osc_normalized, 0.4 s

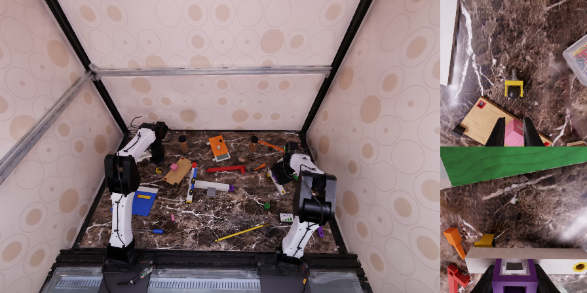R 371 -338 52, 20 11 -97, -88 -41 -23, 38. L 440 269 76, -3 16 -99, 98 17 0, 22. Camera -121 -72 885, 64 2 -77, 2 -100 -1

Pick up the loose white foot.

[-0.003, 0.002, 0.053, 0.007, 0.000, 0.000, 1.00, 0.000, 0.000, 0.000, 0.000, 0.000, 0.000, 0.53]
